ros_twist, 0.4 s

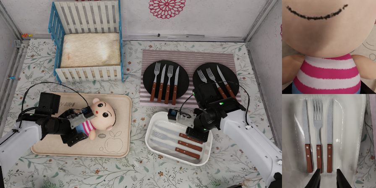R 243 -203 92, 6 18 -98, 94 -33 0, 29. L 269 208 42, 22 -44 -87, -89 -46 1, 75. Camera 5 0 858, 45 -3 -89, -1 -100 3

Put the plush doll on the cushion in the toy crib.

right_twist: {linear: {x: 0.000, y: 0.000, z: 0.000}, angular: {x: 0.00, y: 0.00, z: 0.00}}
right_gripper: {position: 0.028}
left_twist: {linear: {x: -0.002, y: 0.000, z: 0.067}, angular: {x: 0.00, y: 0.01, z: 0.00}}
left_gripper: {position: 0.034}
